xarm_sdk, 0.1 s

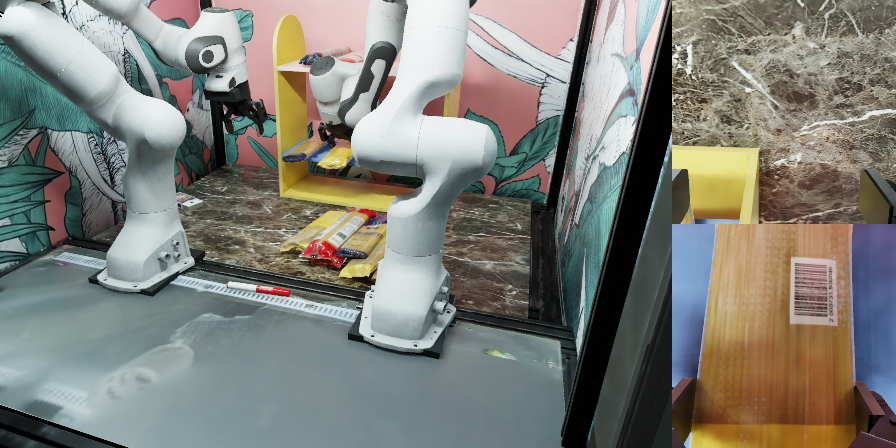R 548 17 166, 59 -1 -81, -2 -100 0, 75. L 353 251 241, 26 -1 -96, 0 100 -1, 85. Camera -897 -459 598, 86 30 -41, 33 -94 0
right.set_servo_cartesian([547.9, 16.9, 165.8, -179.8, -36.4, -1.2])
right.set_gripper_position(747)
left.set_servo_cartesian([353.4, 250.8, 240.7, -179.2, 15.3, -180.0])
left.set_gripper_position(847)

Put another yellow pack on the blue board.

right.set_servo_cartesian([557.2, 16.8, 163.1, -179.9, -36.6, -1.0])
right.set_gripper_position(349)
left.set_servo_cartesian([353.3, 250.8, 240.6, -179.2, 15.3, -180.0])
left.set_gripper_position(846)
